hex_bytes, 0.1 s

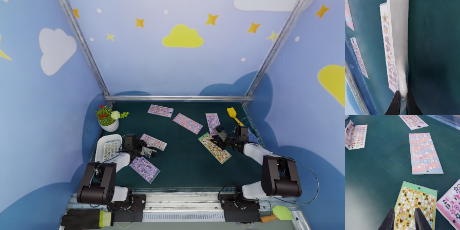R 268 795 458, -67 55 50, 61 2 79, 28. L -171 856 441, 31 72 62, -32 69 -65, 9. Camera 893, 1 77 64, 100 -1 0

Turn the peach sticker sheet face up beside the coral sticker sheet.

800800800800800800B3D80381380180F7FE802FAD
